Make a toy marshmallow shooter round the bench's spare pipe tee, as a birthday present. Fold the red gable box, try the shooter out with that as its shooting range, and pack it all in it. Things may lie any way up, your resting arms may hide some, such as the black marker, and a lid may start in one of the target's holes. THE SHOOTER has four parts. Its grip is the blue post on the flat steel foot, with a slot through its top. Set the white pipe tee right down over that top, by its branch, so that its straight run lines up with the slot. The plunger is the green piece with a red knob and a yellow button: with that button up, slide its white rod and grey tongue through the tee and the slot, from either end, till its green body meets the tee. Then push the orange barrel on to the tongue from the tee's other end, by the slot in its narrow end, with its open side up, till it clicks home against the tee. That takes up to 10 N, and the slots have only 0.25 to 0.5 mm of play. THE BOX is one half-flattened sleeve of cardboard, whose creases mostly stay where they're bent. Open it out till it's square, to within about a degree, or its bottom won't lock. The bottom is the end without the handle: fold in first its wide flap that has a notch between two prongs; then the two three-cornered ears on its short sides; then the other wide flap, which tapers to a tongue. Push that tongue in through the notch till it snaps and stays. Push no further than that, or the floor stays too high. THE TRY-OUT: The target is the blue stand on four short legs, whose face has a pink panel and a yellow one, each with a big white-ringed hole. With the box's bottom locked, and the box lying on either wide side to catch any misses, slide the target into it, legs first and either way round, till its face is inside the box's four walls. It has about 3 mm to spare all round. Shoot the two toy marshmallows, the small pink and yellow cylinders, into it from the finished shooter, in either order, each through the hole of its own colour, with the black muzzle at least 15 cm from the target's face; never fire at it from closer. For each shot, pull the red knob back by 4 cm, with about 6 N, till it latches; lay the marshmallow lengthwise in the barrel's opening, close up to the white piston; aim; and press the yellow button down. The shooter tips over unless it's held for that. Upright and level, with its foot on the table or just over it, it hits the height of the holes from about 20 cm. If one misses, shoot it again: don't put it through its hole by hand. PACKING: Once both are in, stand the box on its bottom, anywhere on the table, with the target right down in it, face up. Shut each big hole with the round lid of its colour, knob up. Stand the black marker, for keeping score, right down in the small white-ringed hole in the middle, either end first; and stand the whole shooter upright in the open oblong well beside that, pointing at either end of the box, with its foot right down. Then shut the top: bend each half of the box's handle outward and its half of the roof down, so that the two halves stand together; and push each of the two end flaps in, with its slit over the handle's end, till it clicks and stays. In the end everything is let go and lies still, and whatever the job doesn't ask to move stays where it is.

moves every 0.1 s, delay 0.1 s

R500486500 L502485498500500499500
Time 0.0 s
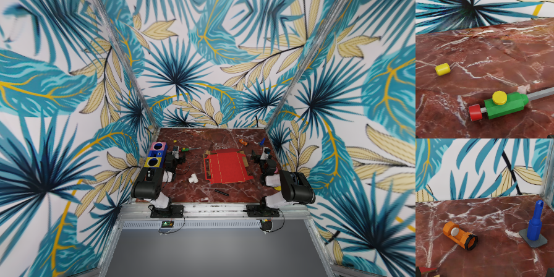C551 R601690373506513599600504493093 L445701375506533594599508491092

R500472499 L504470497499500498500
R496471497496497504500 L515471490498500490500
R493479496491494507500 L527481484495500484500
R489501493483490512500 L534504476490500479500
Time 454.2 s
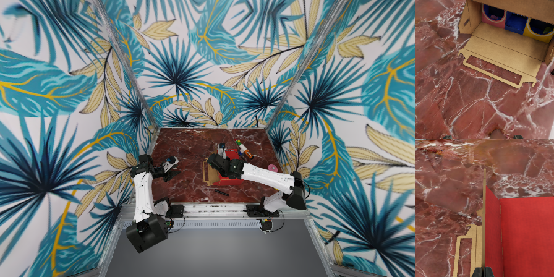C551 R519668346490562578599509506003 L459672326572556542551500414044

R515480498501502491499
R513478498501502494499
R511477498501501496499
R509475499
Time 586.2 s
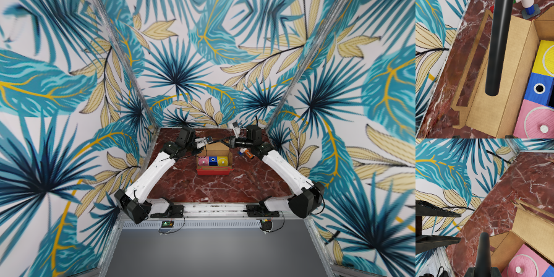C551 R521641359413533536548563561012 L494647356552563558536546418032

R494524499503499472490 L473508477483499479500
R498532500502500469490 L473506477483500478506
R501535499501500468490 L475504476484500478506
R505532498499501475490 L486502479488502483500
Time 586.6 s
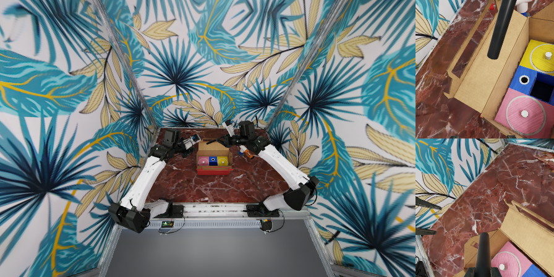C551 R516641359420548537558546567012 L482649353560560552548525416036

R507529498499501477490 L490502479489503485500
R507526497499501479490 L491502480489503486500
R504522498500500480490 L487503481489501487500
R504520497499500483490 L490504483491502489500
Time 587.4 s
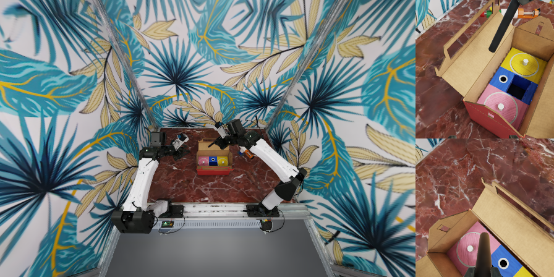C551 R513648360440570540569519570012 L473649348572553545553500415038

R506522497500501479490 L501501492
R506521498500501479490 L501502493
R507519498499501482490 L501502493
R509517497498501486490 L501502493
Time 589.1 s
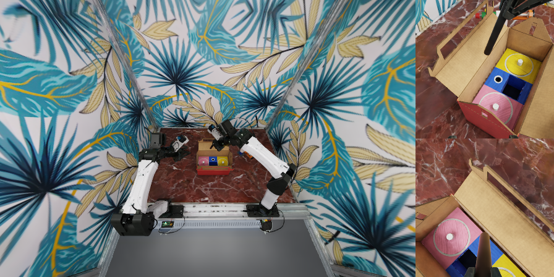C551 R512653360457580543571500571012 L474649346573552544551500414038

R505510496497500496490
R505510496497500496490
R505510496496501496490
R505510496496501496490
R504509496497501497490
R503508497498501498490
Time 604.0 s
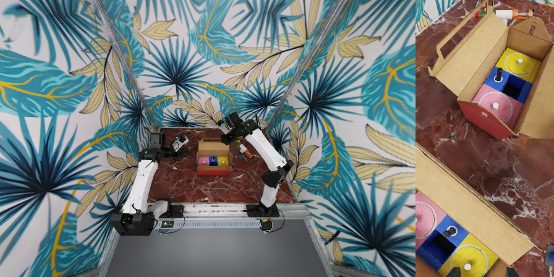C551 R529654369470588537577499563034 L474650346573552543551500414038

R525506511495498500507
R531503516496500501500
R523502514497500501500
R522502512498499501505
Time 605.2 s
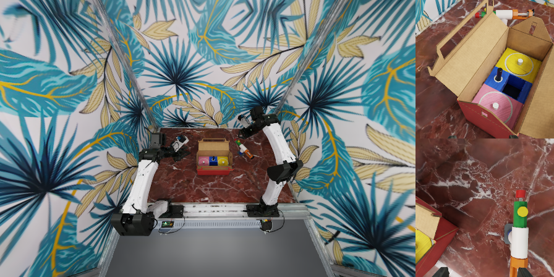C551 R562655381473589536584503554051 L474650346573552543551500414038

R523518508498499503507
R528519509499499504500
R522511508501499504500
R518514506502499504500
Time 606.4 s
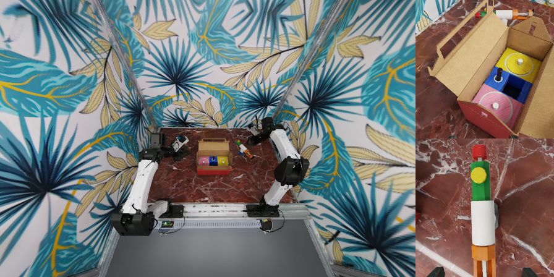C551 R582677382472591531587510549058 L474650346573552543551500414038

R497505502503498503500
R497504502503498502500
R497504501502498502500
R497504501501498502500
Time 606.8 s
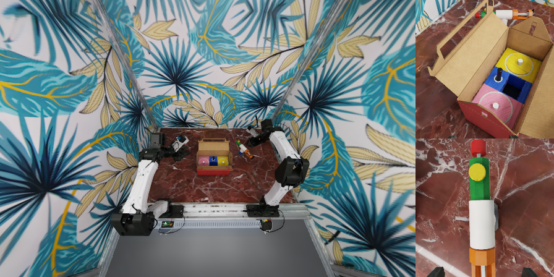C551 R582681382472591532587509549058 L474650346573552543551500414038

R497504501501498502500
R497503500501498503500
R497502500501498503500
R497499500501498503500
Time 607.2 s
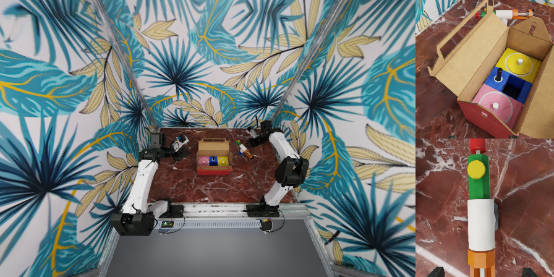C551 R583683382472591532587510549058 L474650346573552543551500414038

R496497501502498502500
R496497500501498502500
R496497500501498502500
R496497500
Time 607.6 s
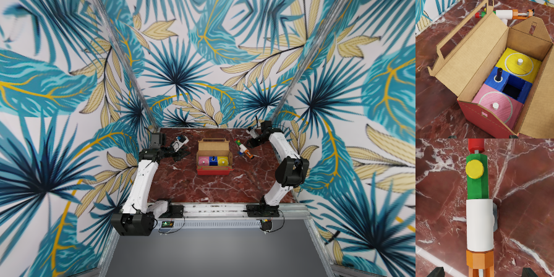C551 R583683382472590532587509549058 L474650346573552543551500414038

R496497500
R496497500
R497497500
R496497500
R497497500
R497497500
R497497500
R497497500
R492510505501498502500
R487523510501496502500
R485534513500497501500
R483538515499497501500
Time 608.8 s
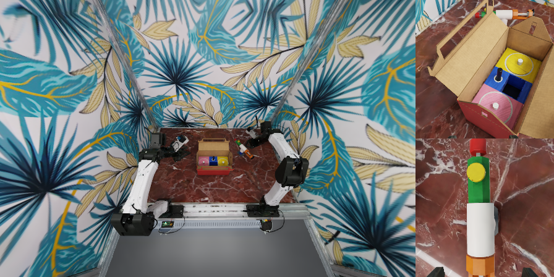C551 R582685383470589533586510551058 L474650346573552543551500414038

R485537515
R489535513
R491530511
R491527510
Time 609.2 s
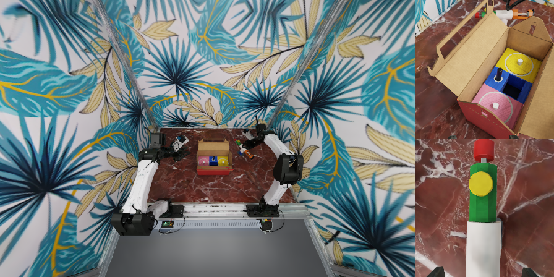C551 R578693386469589533584509553058 L474650346573552543551500414038

R492526508
R493525506
R495522504497501500500
R495521503497501500500
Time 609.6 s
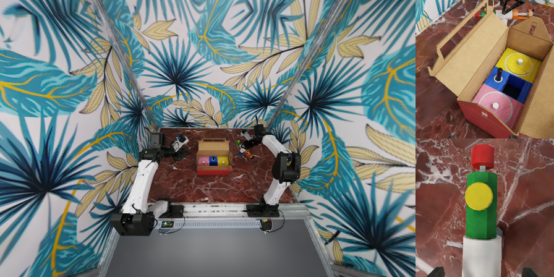C551 R577696388469589534584509554058 L474650346573552543551500414038

R494522503496501500500
R494524503496501500500
R494525503496501500500
R496522501496501500500
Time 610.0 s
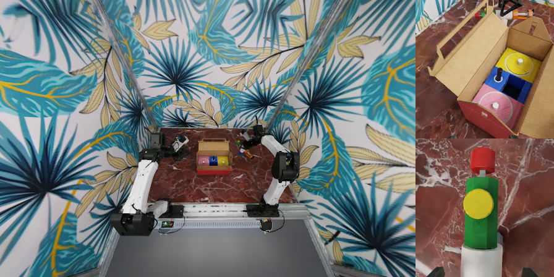C551 R576698389468588535583509554058 L474650346573552543551500414038

R497519500496502500500
R497517500496502500500
R497517499495502500500
R497516499495501500500
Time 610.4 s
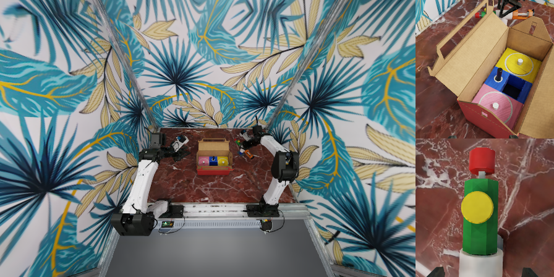C551 R575699390468588535584508554058 L474650346573552543551500414038

R497516499495501500500
R497516499495501500500
R497516499496501500500
R497515499496501500500
R497515499496501500500
R497516499495501500500
R497516499495501500500
R497515499496501500500
R497515499496501500500
R497515499496501500500
R497515499496501500500
R497515499496501500500
R497514498496501500500
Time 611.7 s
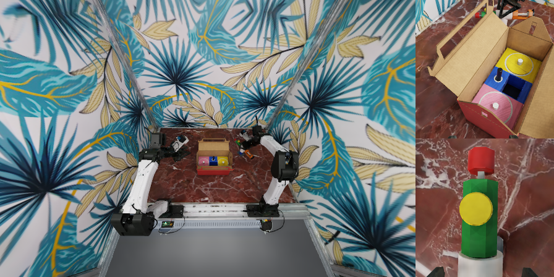C551 R575701390468588535584509554058 L474650346573552543551500414038

R499510498497501500500
R500504499
hold
R501501500499501499460
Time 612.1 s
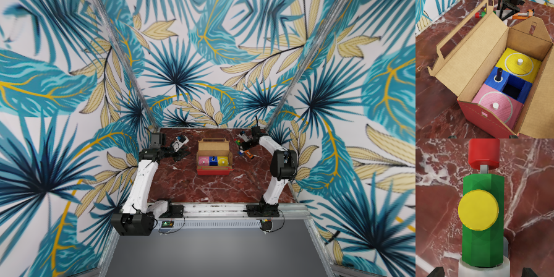C551 R574703389468589532584511553058 L474650346573552543551500414038

R501501500499500499460
R501501500500500499462
R501501500500500499467
R501501500500500499467
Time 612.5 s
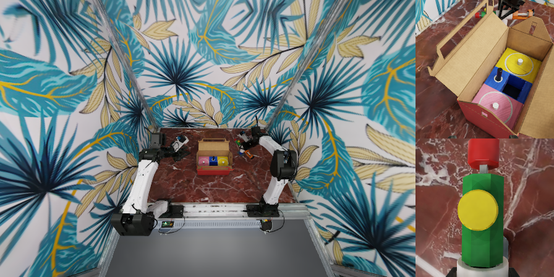C551 R574703389468589532584511553034 L474650346573552543551500414038

R501501500499500499467
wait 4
R500488501500500499490
R499475502501499499490
R492457511506495500490
R485442519512490501490
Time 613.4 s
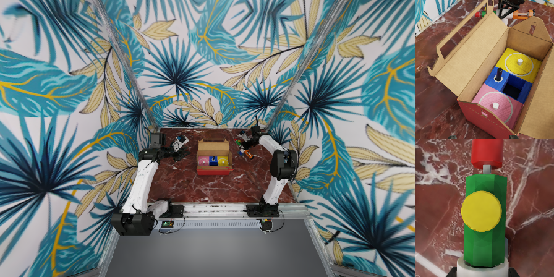C551 R574702389469590530584511553034 L474650346573552543551500414038

R477430526518486501490
R473425525520484502490
R468423519521482503490
R465422513521481504490
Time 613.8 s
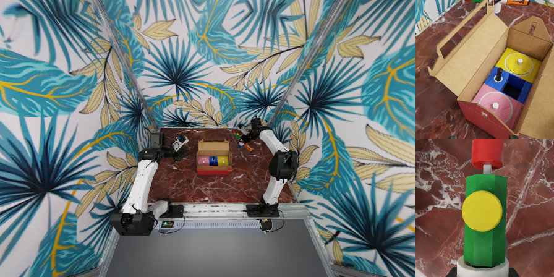C551 R569684396466586539578502563034 L474650346573552543551500414038

R462420506521480505490
R460418502522480506490
R458417495522479507490
R457417490522479508490
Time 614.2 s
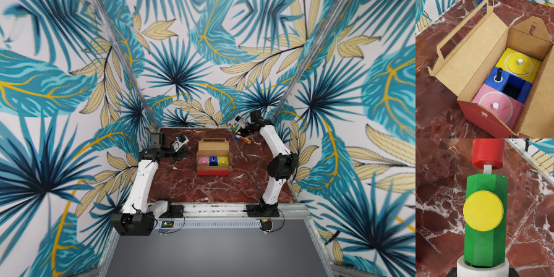C551 R558665398457578546566493574034 L474650346573552543551500414038

R469436491517484507490
R468435485517484509490
R465434479517484510490
R458426471519482512490
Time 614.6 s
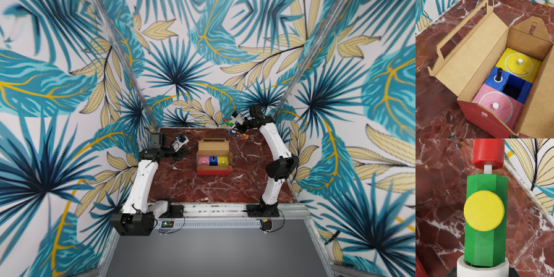C551 R548651396447571547556487582034 L474650346573552543551500414038

R465431475518485511490
R465425469519485513490
R480433477517490512490
R479432472516489513490
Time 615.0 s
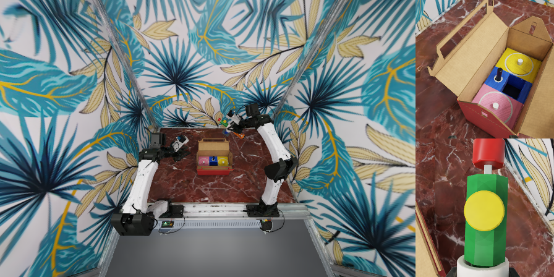C551 R537644390438566542546487588034 L474650346573552543551500414038

R475432467516488514490
R470432462515486515490
R476437467514488514490
R485444475513491513490
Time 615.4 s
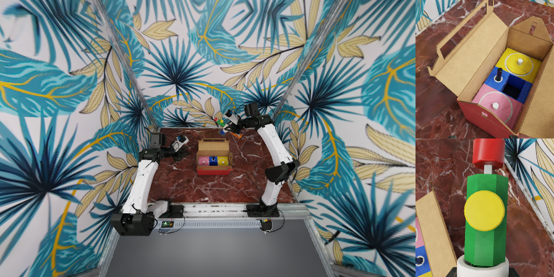C551 R530638383431561538538486591034 L474650346573552543551500414038

R485454474510491512490
R478460467508488512490
R470462457506485513490
R474462462507486513490
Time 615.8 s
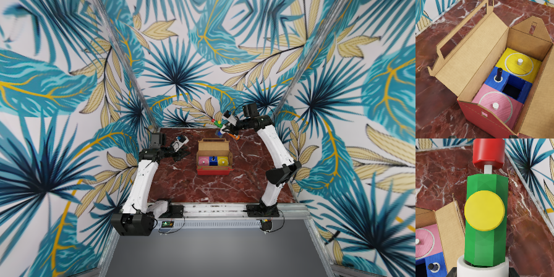C551 R525636377426559532532489594034 L474650346573552543551500414038

R478468463505487513490
R481476465504487511490
R479484462501486510490
R482480468503488510490
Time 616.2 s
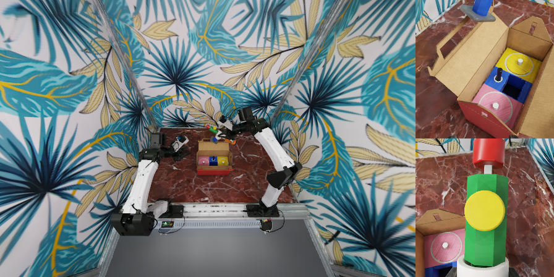C551 R518639367421558520522496597034 L474650346573552543551500414038

R485484469502488510490
R488486470502489510490
R488488468502488509490
R488485471503489510490
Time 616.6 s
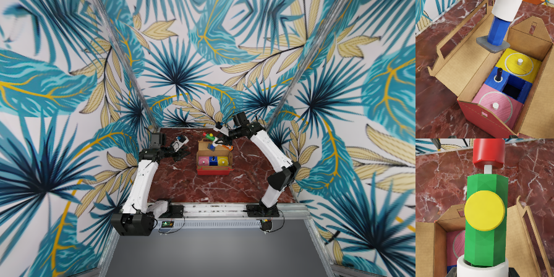C551 R514646360421561508514506599034 L474650346573552543551500414038

R490482475503490510490
R493479479504491510490
R495476481505492510490
R495476482505492510490
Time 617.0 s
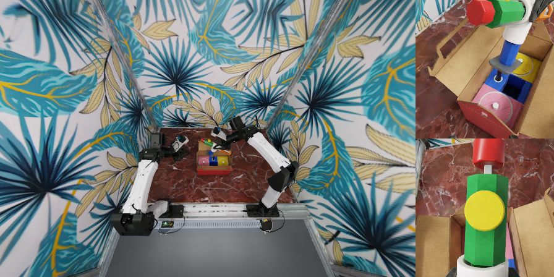C551 R512652355422562500509512599034 L474650346573552543551500414038

R495476482505492510490
R496475483505493510490
R496475483505493510490
R496476484505493510490
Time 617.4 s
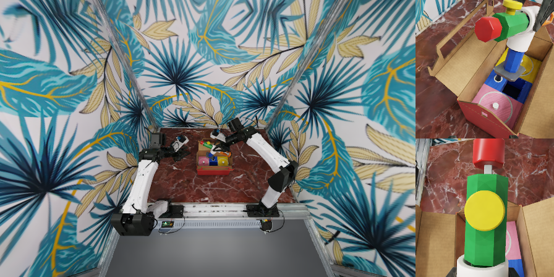C551 R511655352422563496507514599034 L474650346573552543551500414038

R496475484505493510490
R496473485506494511490
R496470487506495511490
R496468489507495511490
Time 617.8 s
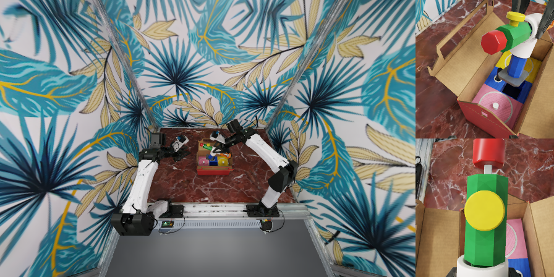C551 R511657351423564494505516599034 L474650346573552543551500414038

R496466491507495512490
R497466491507495512490
R497466491507495512490
R497466491507495511490
R497466491507496511490
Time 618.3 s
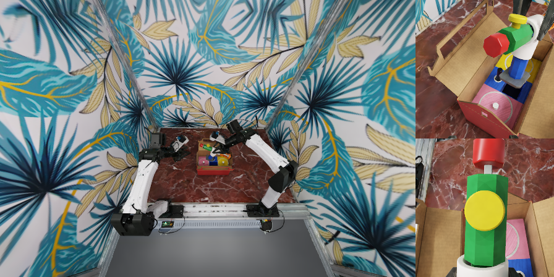C551 R511657350423563493505516599034 L474650346573552543551500414038

R497466491507496511490
R497466491507496511490
R497466491507496511490
R497466491507496511490
R497470492506496510490
R497479494504496508490
R497491498502497504490
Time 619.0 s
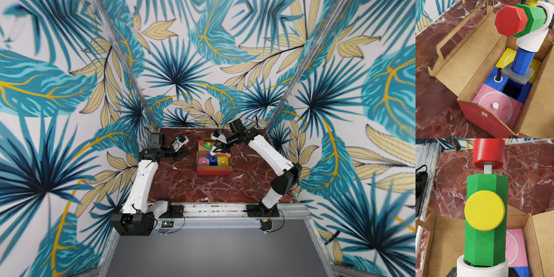C551 R510650348419558495502512599034 L474650346573552543551500414038

R498499501
R498500502
R498500502
R498500502
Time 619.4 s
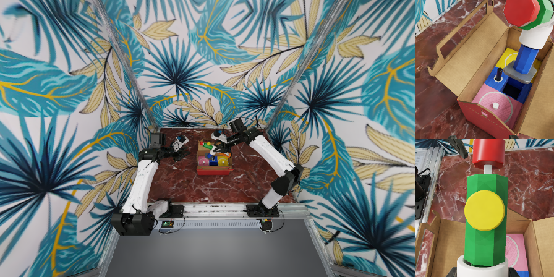C551 R510649348418557494500511599034 L474650346573552543551500414038

R498500502
R498500502
R498500502
R498500502
R498500502
R498500502
R499508502502499496490
R499516502504498492490
R500524501504497488490
R503532502504498483490
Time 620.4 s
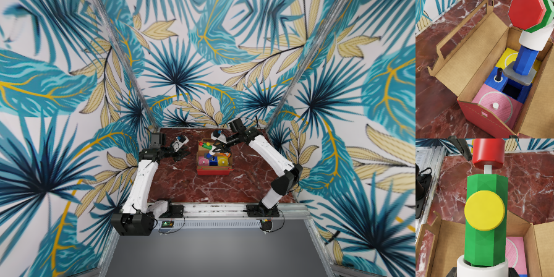C551 R509649347418557493497508600034 L474650346573552543551500414038

R506535504503500481490
R508536505502501481490
R509535504502502481490
R509535504502502481490
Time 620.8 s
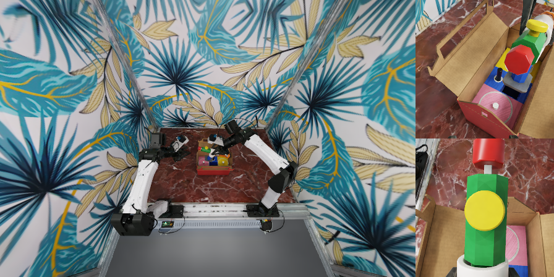C551 R508657347426567492494506600034 L474650346573552543551500414038

R509535504502502481490
R509535505501502481490
R509534505501502481490
R509532505501502481490
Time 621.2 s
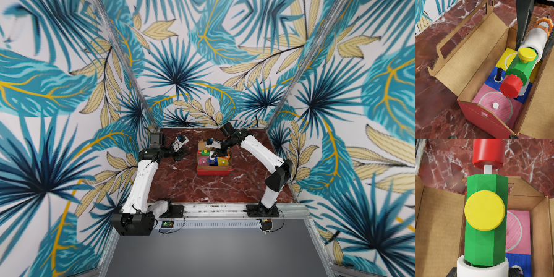C551 R508664347435576492494505600034 L474650346573552543551500414038

R510529504501502483490
R510526503501502484490
R511520503501503487490
R511519503501503488490
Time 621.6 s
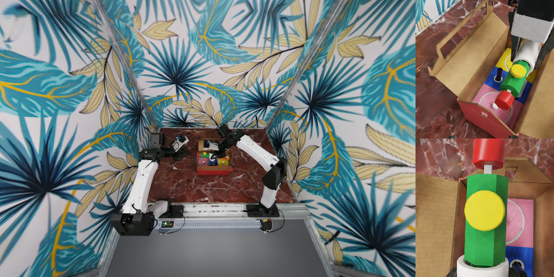C551 R508670347443582492494505600034 L474650346573552543551500414038

R510518503501502488490
R510519503500502488490
R510521502499502487490
R510521502500502487490
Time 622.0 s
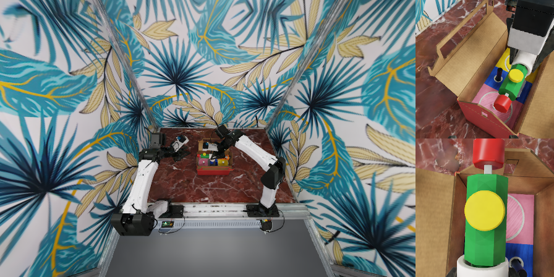C551 R508672347447584493494505600034 L474650346573552543551500414038

R511520501500502487490
R511516501500502489490
R511513502500503490490
R511511502500503491490
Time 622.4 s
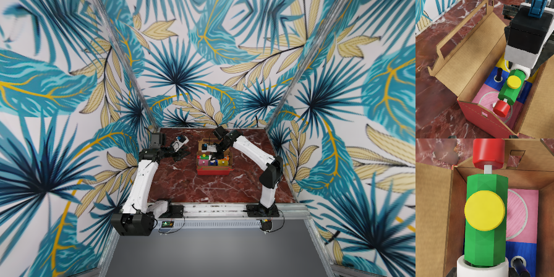C551 R508675347450587493494505600034 L474650346573552543551500414038

R511511502500503492490
R511511502500503492490
R511511501500502492490
R511511502500503492490
R511511501499503492490
R510511501499503492490
R510511501499502492490
R510511501500502492490
R510511501499502492490
R511511501499503492490
R511511501499503492490
R510511501499503492490
R510511501499502492490
R511511501500502492490
R511511501500502492490
R511511501499503492490
R511511501500503492490
R511511501500503492490
R511511501500503492490
R510511501499502492490
R510511501499502492490
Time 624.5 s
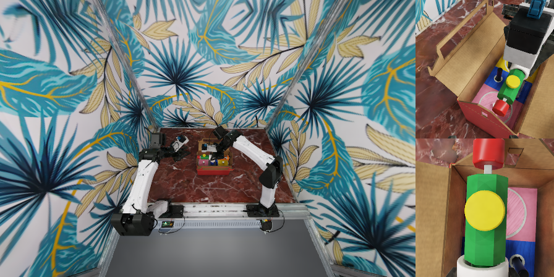C551 R508675347451587493494504600034 L474650346573552543551500414038

R509510501499502493490
R509509501499502494490
R508508501500502494490
R508508501500502494490
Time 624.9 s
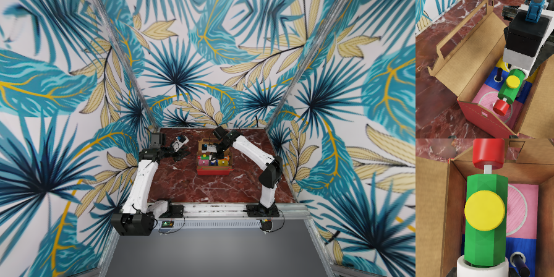C551 R508676347453588493494505600034 L474650346573552543551500414038

R508507501500502494490
R508507501499502495490
R507507501499502495490
R507507500499502495490
R507507500499502495490
R507507500499502495490
R507507500499502495490
R507507500499502495490
R507507500499502495490
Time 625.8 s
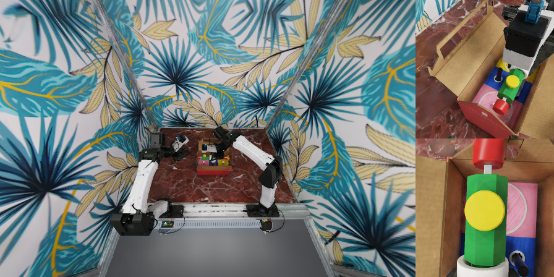C551 R509676347454588494495504600034 L474650346573552543551500414038

R506506500499501496490
R504505500499501497490
R502504500
R502503500
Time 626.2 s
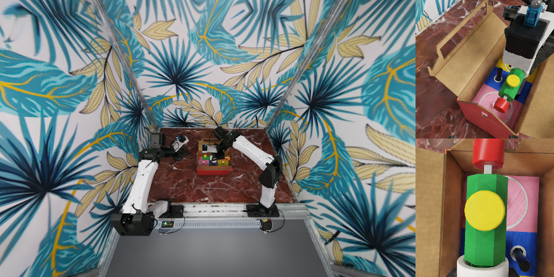C551 R510677347456590494496505600034 L474650346573552543551500414038

R502503500
R501503500
R501503500
R501503500
R501503500
R501503500
R501503500
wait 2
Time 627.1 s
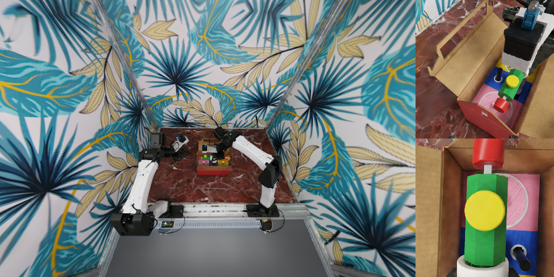C551 R510678348457590494496505600034 L474650346573552543551500414038

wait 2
R500502500
R499504500
R498506500
R497509501
R497508501
R498508501
R499506501
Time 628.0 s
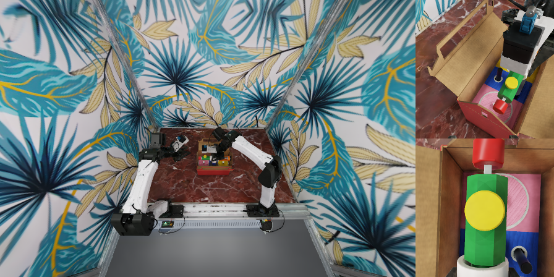C551 R510679348457590494496505600034 L474650346573552543551500414038

R499505500
R499505500
R499505500
R500504500
R500504500
R500504500
R500504500
R500504500
R500503500
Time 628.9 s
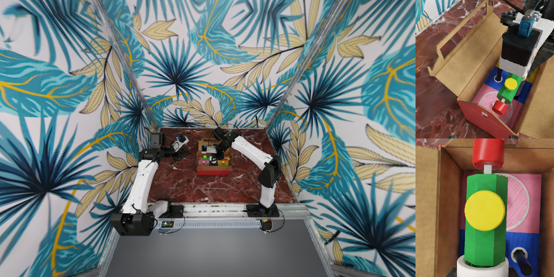C551 R510679348457590494496505600034 L474650346573552543551500414038

hold
hold
R499501501
R500503500
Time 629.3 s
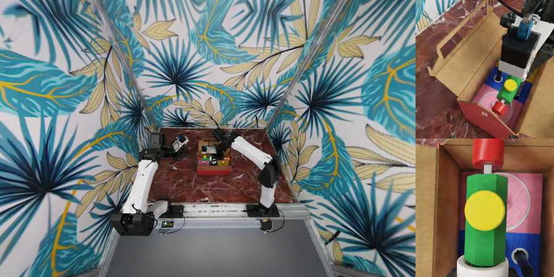C551 R510680348457590494496505600034 L474650346573552543551500414038

R500505500
R500506499
R500504500
R500503501
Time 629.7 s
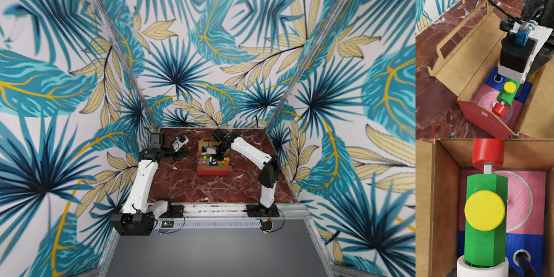C551 R510682347458590493496506600034 L474650346573552543551500414038

R500502501
R500503501
hold
hold
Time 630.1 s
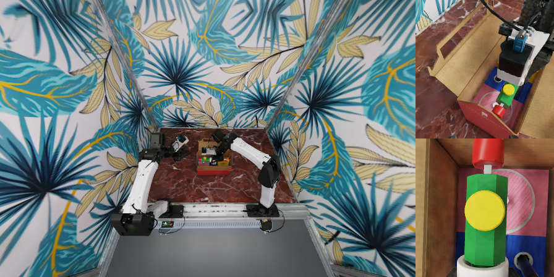C551 R510685348458590493496506600034 L474650346573552543551500414038

R500496501
R500496500
R500496500
R501496500
